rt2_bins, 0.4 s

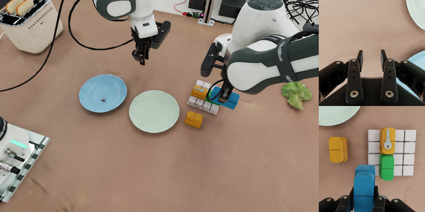R 378 -156 130, 4 0 -100, 99 -13 4, 32. L 483 183 109, 0 0 -100, -99 11 0, 34. Camera -98 -70 719, 52 17 -84, 31 -95 0

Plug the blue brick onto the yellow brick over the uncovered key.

0 154 140 146 128 129 127 254 128 128 128 128 128 128 158
